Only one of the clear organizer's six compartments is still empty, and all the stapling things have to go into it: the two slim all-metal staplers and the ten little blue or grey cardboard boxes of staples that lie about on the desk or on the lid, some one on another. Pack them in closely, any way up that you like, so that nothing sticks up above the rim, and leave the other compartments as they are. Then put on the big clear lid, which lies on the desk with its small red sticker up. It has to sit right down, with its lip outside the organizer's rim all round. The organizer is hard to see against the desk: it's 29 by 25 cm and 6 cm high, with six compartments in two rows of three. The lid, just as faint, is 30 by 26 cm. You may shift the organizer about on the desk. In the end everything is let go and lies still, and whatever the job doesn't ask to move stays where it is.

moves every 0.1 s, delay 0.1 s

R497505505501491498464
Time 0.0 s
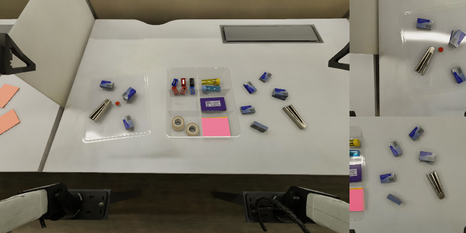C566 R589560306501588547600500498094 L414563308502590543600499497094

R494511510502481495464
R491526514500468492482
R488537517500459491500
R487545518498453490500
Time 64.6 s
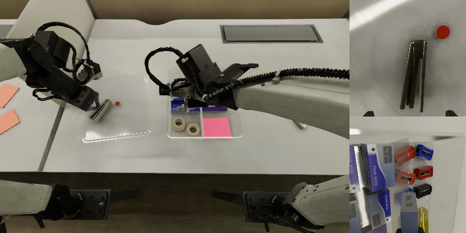C566 R514616328487581557499443582012 L426622317506599511590499456062

R519518497 L504536507
R516516502 L504527506
R512517508 L504523504499501500500
R505517506 L504517503
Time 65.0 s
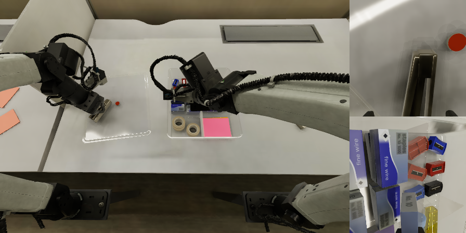C566 R517620329488581557498442582012 L426630319506599512590500457062

R502521501 L504514501497501500500
R502518497497499500490 L504512499497501500500
R503515495496499500490 L504512498496502500500
R503512495497499500490 L504512498496502500500
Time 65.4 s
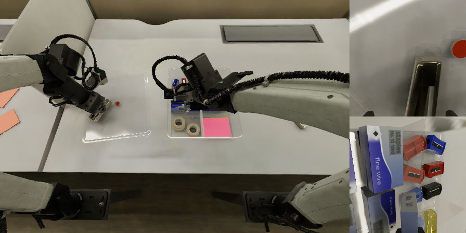C566 R517623330488581557498442581012 L426630320506599513590500457062

R503512495496499500490 L504512497496502500500
R503512495497499500490 L504509498497502500500
R503512495497499500490 L503504500
R504510496497500500490 L502501501
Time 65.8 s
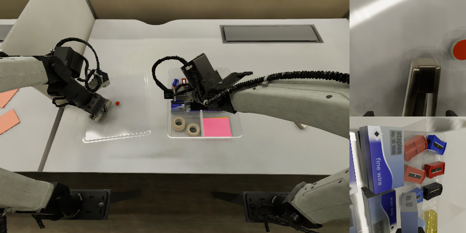C566 R517624330488581557497442582012 L427633319506599509590499456062

R503507497
R502503499
R502502499
R502501499
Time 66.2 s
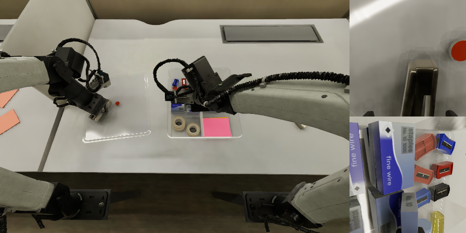C566 R517625329488582556497444583012 L427633319506599509590498456062

hold
hold
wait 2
R501500499500500500516 L500499500500500500460
R501500499499500500516 L500499500500500500460
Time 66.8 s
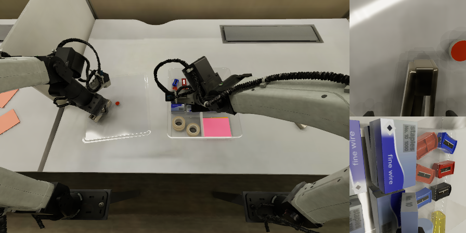C566 R517625329488582555497444583014 L427633319506599509590498456043

R501492493499500500513 L500489499499501500473
R502483487 L501479498499502500487
R506471478496503498500 L512465499499506500487
R511459471493505497500 L523456496499509500487
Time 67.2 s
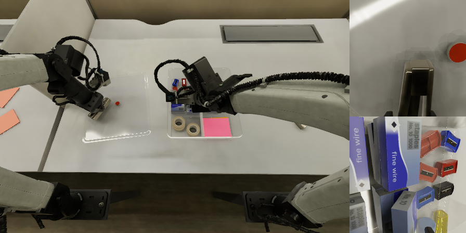C566 R519625327490584553497446584027 L428630320506599509589498454029

R529456473490512500535 L541457493498518500490
R544457478488519503535 L553461490498525499490
R563470480487524505517 L561467487497529499490
R575481481485526505500 L563472485495530499490
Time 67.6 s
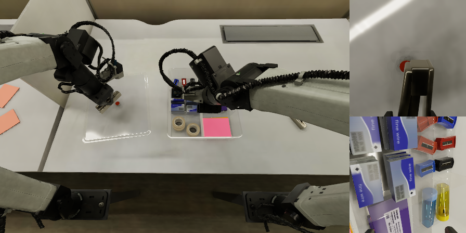C566 R530615322495588546511454588062 L445620321509599508575498434029

R577489479484526505500 L562476484494530499490
R576496472482524504500 L560482484492529500490
R574499471482523505500 L559487484492529501490
R572499473483522506500 L559489487493529501490
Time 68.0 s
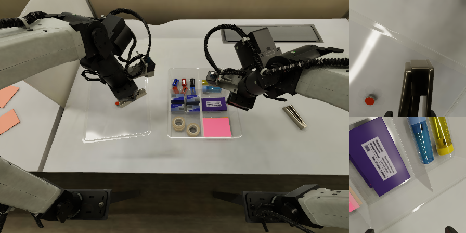C566 R556612320503594535540467585062 L469613320513599503549496413029

R570501475486521508500 L561494488494527501490
R568503476488520510500 L562499489494526502490
R568505476489519511500 L558505490494524502490
R569506476489518511500 L553509491494522502490
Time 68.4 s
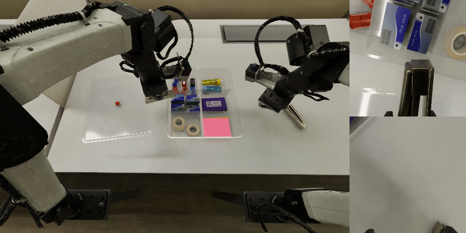C566 R583614317504597524568480571062 L494612320514599498520495402029

R566508477489518511500 L541511493495518502490
R564510480488517511500 L534512494496514502490
R553507486490514510500 L521509494496510502490
R544503490492511509500 L513507494497507502490
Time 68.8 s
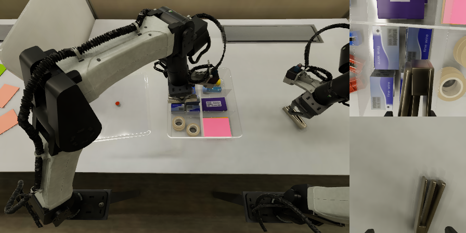C566 R609619311500599514586492551062 L509617320514599495503495400029

R526500492494506508500 L502503494497504502490
R514498493495503507500 L496500494497502502490
R502497493496499506500 L494499495497501502490
R495496494497497505500 L495499495497500502490
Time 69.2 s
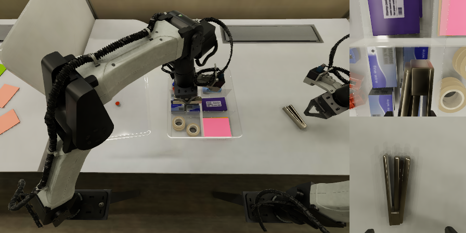C566 R619620310498599512590497543062 L511618320513599494500494400029

R492495495497497504500 L495499495497500502490
R492495495497497504500 L495499496497500502490
R493495495497497503500 L495500496497500502490
R493495495497497503500 L496501497
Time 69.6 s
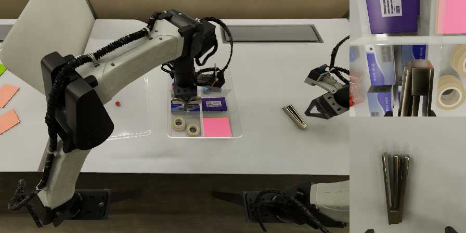C566 R619620310497599512590498543062 L511617319512599493500493400029

R494496496497498503500 L497501498
R495498496498499502500
R496500497
R497501498
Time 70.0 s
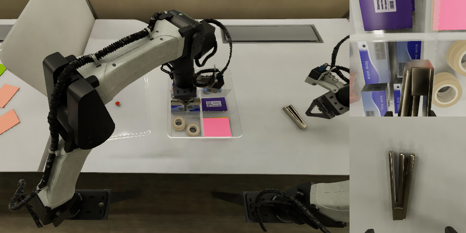C566 R618619309495599510590500545062 L510617318511599491500491400029

hold
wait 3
R498512504 L501505500
R496524508 L500509500501500499490
R495535510 L500515500
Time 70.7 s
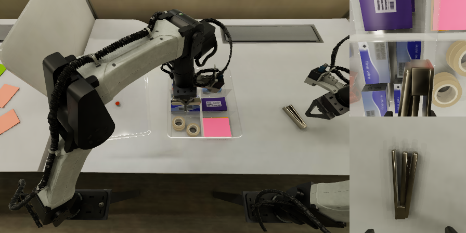C566 R618620309494599509589501545062 L510618318511599491500491400029

R494541511501499499500 L500518500
R496535510 L504514503503500498490
R500528510504501498500 L506512505504500497490
R502520510504502498500 L505512505504499497490
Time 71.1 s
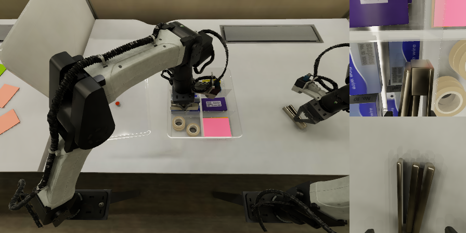C566 R615631309492599506588504547062 L509624317509599489500489401029

R502517509503502498500 L503514504503499498490
R501512506503502499500 L503509503503499498490
R500508505 L504503504503499497490
R499506504 L503501503503499498490
